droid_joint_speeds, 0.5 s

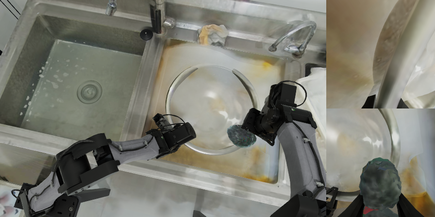R joints -1 109 82 -53 -1 16, 390 -311 137, 16 2 -99, -28 -96 -7, 49. L joints -52 136 83 -8 -8 -104, 339 -85 -6, 40 -28 -87, 69 -53 49, 19. Camera 147 -53 896, 30 7 -95, 22 -98 0

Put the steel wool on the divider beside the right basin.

[-0.39, -0.19, -0.18, 0.01, -0.06, -0.67, 0.91, 0.00, 0.00, 0.01, 0.00, 0.00, 0.00, 1.00]
